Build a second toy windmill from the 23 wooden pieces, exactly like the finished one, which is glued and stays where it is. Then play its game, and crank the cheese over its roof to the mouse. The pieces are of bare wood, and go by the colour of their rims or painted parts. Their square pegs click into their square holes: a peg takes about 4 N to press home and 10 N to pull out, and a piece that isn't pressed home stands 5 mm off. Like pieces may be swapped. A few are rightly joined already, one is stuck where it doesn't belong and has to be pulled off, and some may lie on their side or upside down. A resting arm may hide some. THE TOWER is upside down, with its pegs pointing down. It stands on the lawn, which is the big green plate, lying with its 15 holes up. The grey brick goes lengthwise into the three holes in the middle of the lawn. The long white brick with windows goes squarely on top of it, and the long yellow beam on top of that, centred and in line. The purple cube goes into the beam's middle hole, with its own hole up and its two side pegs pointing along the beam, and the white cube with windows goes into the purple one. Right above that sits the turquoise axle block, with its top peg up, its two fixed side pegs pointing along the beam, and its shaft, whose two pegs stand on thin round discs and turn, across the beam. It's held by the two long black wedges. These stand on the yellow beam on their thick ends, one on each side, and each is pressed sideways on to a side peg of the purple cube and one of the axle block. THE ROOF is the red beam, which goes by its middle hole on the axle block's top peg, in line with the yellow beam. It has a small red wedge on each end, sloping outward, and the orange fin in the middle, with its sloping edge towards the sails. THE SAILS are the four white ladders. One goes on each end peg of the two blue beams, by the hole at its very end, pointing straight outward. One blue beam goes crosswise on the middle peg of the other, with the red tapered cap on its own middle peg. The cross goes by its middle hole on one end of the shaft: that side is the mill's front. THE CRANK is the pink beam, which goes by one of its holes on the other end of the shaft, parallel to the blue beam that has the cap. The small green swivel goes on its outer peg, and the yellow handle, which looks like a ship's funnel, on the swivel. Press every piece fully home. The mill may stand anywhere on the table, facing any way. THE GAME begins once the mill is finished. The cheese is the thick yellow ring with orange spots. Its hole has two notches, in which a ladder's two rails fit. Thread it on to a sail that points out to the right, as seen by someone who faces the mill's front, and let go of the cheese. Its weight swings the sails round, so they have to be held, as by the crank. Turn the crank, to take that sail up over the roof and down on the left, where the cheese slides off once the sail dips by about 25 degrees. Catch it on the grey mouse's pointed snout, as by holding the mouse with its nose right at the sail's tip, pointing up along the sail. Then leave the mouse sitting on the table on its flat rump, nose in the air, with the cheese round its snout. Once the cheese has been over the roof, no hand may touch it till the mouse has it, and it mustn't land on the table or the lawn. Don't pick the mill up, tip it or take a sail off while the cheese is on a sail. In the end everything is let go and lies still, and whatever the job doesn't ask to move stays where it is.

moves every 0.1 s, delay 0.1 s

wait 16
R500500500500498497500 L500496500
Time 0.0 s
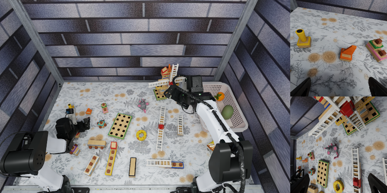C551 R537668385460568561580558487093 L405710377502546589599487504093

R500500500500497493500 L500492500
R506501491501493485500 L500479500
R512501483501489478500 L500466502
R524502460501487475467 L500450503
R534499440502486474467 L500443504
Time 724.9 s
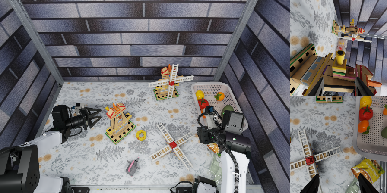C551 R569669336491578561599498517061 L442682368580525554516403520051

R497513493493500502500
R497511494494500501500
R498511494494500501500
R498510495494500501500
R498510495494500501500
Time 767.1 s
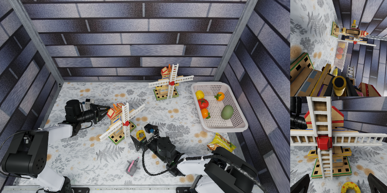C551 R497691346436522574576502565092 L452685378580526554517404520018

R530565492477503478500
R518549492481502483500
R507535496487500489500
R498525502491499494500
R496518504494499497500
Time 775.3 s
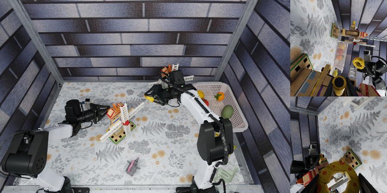C551 R507674388422557527555582487059 L452685378580525555517403520018

R494520498472500524490 L501501498
R493512496477499521490 L501501498
R493503492483498516490 L501501498
R493499490488498512490 L501501498
R494498490492498508490 L501501498
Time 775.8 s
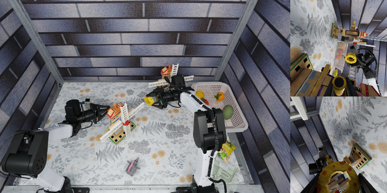C551 R506681390412545517536586463059 L452685378580525555517403520018

R496499490494497506490 L501501498
R497500490496497504490
R497501490497497504490
R497501491497497503490
R498501490497497503490
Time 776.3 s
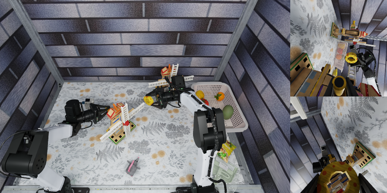C551 R506680390411543517534586461059 L452685378580525554517403520018

R498501490497497503490
R498501490497497503490
R498501490497497503490
R498501490497497503490
R498501490496497503490
R498500492497497502490
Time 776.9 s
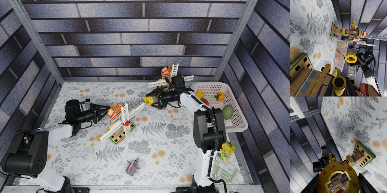C551 R505681389411542516533586461059 L452685378580525554517403519018

R498499493498498502490
R499500493498498501490
R499500494498498501490
R499500493498498501490
R499500493498498501490
R499500494498498501490
R499500494498498501490
R499500494498498501490
R499500493498498501490
R499500494498498501490
R499500494
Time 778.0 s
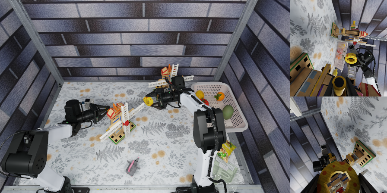C551 R505681389411542515533586460059 L452685378580525554517403520018

R499499495
R499499495
R499499495
R499499495
R499499495
R499499495
R499499495
R499499496
R499499497
R499499498
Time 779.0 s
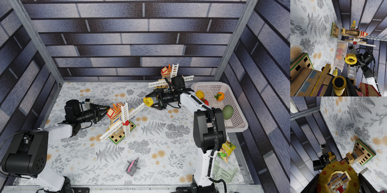C551 R505681388410542514533585459059 L452685378580525554517403520018

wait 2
R497498496
R495496493502500500490
R495495492503500500490
R496492494504500500490
R494485496506500500490
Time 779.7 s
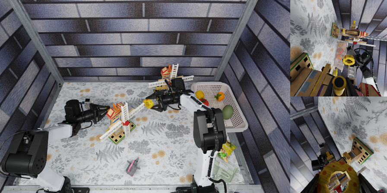C551 R505683386410542513533584458059 L452685378580525554517403520018

R492484496507500499490
R491485494506500499490
R492487494506501499490
R495489497505502498490
R497491500504502498490
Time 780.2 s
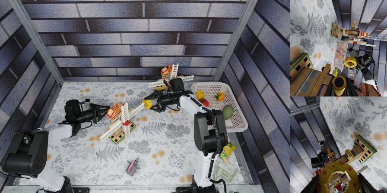C551 R503681383410541513534586461059 L452685378580525554517403520018

R498491502504502498490
R498492502503502498490
R498492502503502499490
R498492502503502499490
R498492502503502499490
R498492502504502498490
R498492502504502498490
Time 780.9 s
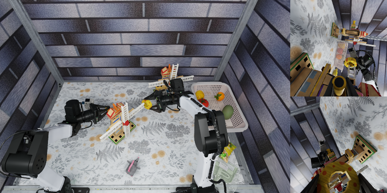C551 R503680383410541514534586462059 L452685378580525554517403520018

R498493502503501499490
R498494501
R499495501
R499495501
R499495501
R499495501
R499495501
R499495501
R499495501
R499496501
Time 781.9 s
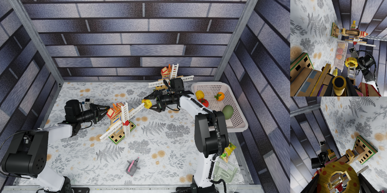C551 R503679384410542515534586463059 L452685378580525554517403520017

R499498501
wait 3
R498500500
R497500498
R496500496
R496500495
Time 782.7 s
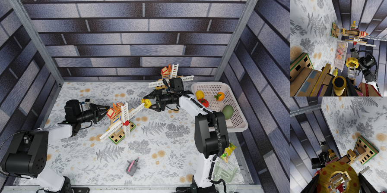C551 R502678383410542515534587464059 L452685378580525554517403520017

R496502494
R496503495
R496504495
R497503495
R498503496
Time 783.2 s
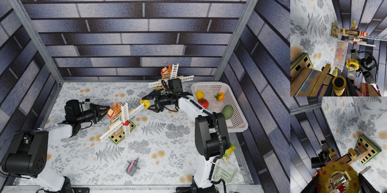C551 R500678382410542515534587464059 L452685378580525554517403520017

R499502498
R500503499
R500503499
R500503499
R500503499
R501503499
R501503499
R501503499
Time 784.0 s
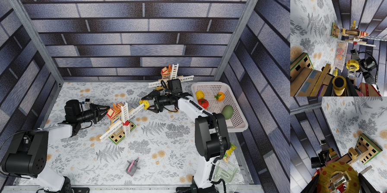C551 R500678381410542516534587464059 L452685378580525554517403520017

R501503499
R501503499
R501503499
R501503499
R498503496
R495502493
R492501491
R491498491
R491498492
R492498493
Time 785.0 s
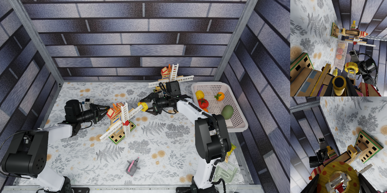C551 R497679378410542515534587464059 L452685378580525554517403520017

R492498493
R493499494
R494499495
R494500496
R494500496
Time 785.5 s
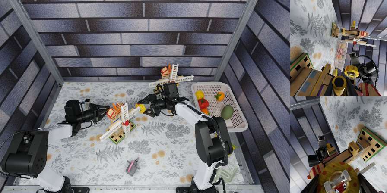C551 R494678375410542515534587464059 L452685378580525554517403520017

R495500496
R497500498
hold
hold
hold
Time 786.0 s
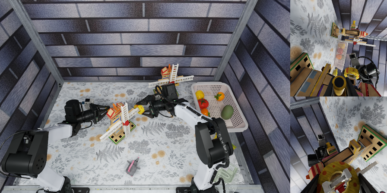C551 R493678373410542515534587464059 L452685378580525554517403520017

hold
hold
hold
R500500499500500499528
R500500499500499499528
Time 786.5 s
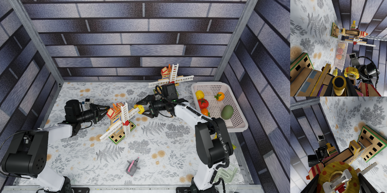C551 R493678374411542516534587464061 L452685378580525554517403520017

R500500499500499499525
hold
hold
hold
hold
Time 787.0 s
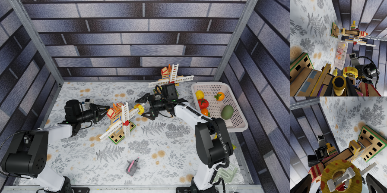C551 R493678373411542515535586464086 L452685378580525554517403520017

hold
hold
R499498502
R499498502
hold
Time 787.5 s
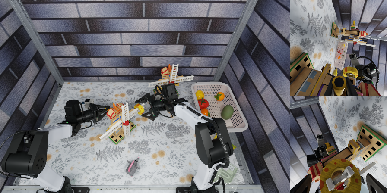C551 R493678373411543515535586464086 L452685378580525554517403520017

hold
hold
R506498500
R512495499
R527488496
R539480494
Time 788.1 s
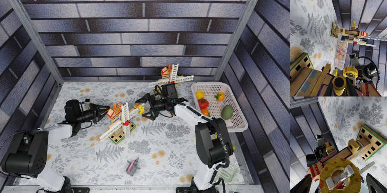C551 R495678373411544514537586464086 L452685378580525554517403520017

R535478483499501495500
R522481470498500488500
R501493448494499479490
R490504435492500472490
R485517427490502467494
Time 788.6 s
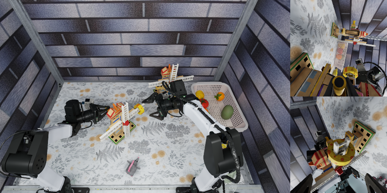C551 R500669361418556514549580465077 L452685378580525554517403520017

R488525427489505465500
R493534432489509464500
R496540436489512464500
R498543440490513464500
R500544442491514464500
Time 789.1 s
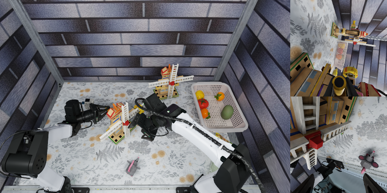C551 R488675330445583506576553464077 L452685378580525554517403520017

R500547446493514463500
R499550450494514461500
R501547461495514462500
R505542469496514463500
R513534485498513471500
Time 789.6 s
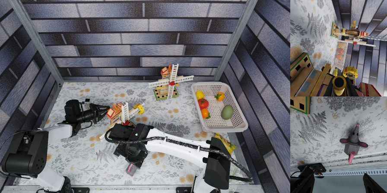C551 R481690307482598500589516458077 L452685378580525554517403520017

R517528495500511478500
R520523502501509485500
R517520503501506489500
R515518502500505491500
R515518501500504491500
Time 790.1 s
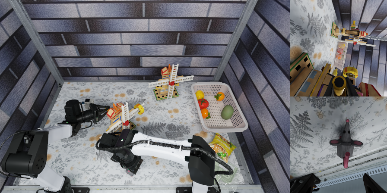C551 R482694305493600500588506452077 L452685378580525554517403520017

R514517501500503491500
R513515502500503492500
R513515502500503492500
R513515502500503492500
R513515502500503492500
R513515502500503492500
R511513502500503493500
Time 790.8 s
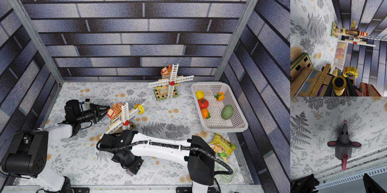C551 R483697305496600500587503451077 L452685378580525554517403520017

R508508502500502495500
R506503501500502497500
R505501501
R505501500
R505501500
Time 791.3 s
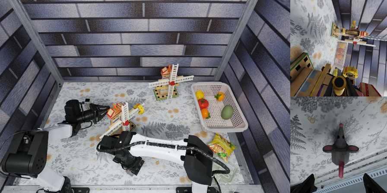C551 R484698305499600500587501450077 L452685378580525554517403520017

R505501500
R505501500
R504501500
R504500500
R503500500
R503500500
R503500500
R502500500
R502500500
R502500500
R502500500
R502500500
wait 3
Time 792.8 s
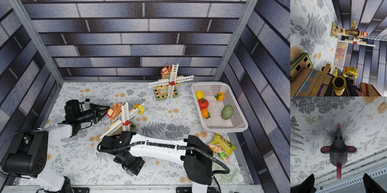C551 R485699305501600500586499450077 L452685378580525554517403520017

R500511500501500500500
R500520500502499500500
R500526501
R496519503
R492515503502500503500
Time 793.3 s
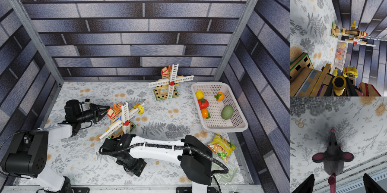C551 R487705305505600500586496450077 L452685378580525554517403520017

R491512503503500503500
R494514502502500502500
R495513502
R495512501502499502500
R494510501502499503500
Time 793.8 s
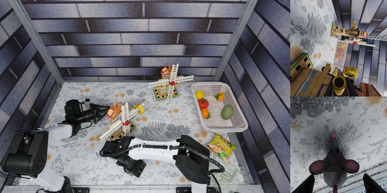C551 R487710306504600501586497449077 L452685378580525554517403520017

R494510501502499503500
R494510500502499502500
R494507500
R494505499
R495502499
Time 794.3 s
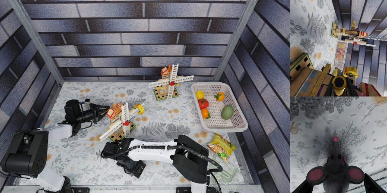C551 R486712306504600503586498449077 L452685378580525554517403520017

R496502498
R496502498
R496502498
R496501498
R496501498
R496501498
R496501498
R496501498
R497501498
R498501499
hold
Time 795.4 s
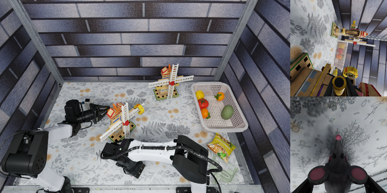C551 R486713306503600503587499450077 L452685378580525554517403520017

hold
hold
hold
R500500500500500501460
R500500499500500501460
R500500499500500501460
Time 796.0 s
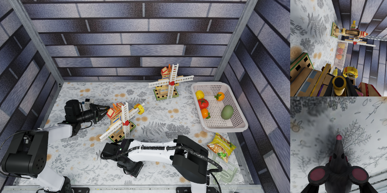C551 R485713306503600504587499450042 L452685378580525554517403520017

R499499500500500501460
R499499500500500501460
R499499500500500501460
R499491500 L501500501
R499484500
R502470500 L502500503
R505457501 L503500504
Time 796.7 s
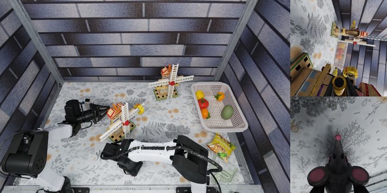C551 R486712306504600503587498450041 L452685378580525554517403520017

R524439506507497505490 L504499505
R545427510513495507490 L505499507
R566422514516493507490 L506498508
R575427517517493505490 L507498508
R576433517519493504490 L507497509
